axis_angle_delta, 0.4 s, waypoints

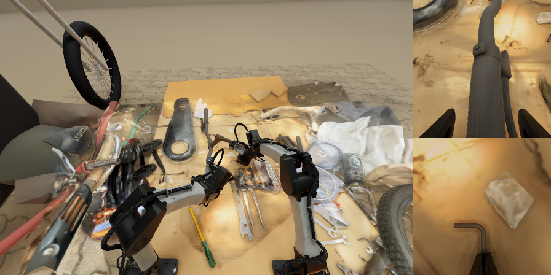R 502 -108 13, 25 43 -87, 84 -55 -2, 4. L 348 55 85, 73 5 -68, 7 -100 0, 62. Camera -74 45 800, 70 3 -72, 1 -100 -3

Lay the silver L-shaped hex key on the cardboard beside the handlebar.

right position: -0.5 0.4 -1.6; rotation: 0.37 0.67 0.64 1.8; gripper: 0.0
left position: 0.0 0.0 0.0; rotation: 0.90 0.44 0.09 0.1; gripper: 6.2
